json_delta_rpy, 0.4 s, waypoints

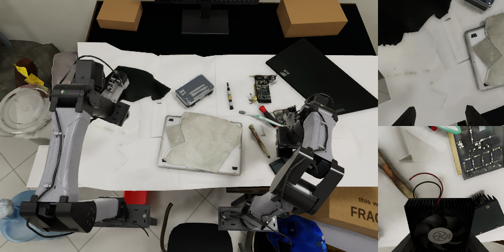R 257 -372 89, -1 1 -100, -8 -100 -1, 56. L 298 216 248, 34 -10 -93, -36 -93 -3, 60. Camera -41 -26 899, 41 2 -91, 3 -100 -1

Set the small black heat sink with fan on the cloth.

{"right": {"position": {"x": 0.1, "y": 0.0, "z": 0.0}, "grip": 0.43}, "left": {"position": {"x": -12.0, "y": -4.8, "z": 5.7}, "rotation": {"roll": -2.3, "pitch": 0.8, "yaw": -2.1}}}
